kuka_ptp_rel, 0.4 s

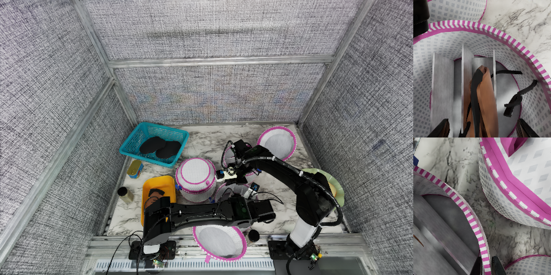R joints 33 102 81 -58 -31 -73, 261 -34 125, -15 51 -85, 95 31 1, 7. L joints -80 107 89 -54 -27 -44, 147 -93 135, 49 -18 -85, -50 -86 -10, 61. Camera -104 47 903, 64 2 -77, 0 -100 -2

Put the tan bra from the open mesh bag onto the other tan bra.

R: PTP_REL {A1 -0.01, A2 0.33, A3 0.32, A4 -0.82, A5 0.05, A6 -0.20}
R: GRIP(0.0)
L: PTP_REL {A1 0.49, A2 0.45, A3 -3.22, A4 3.05, A5 0.38, A6 0.34}
L: GRIP(62.1)
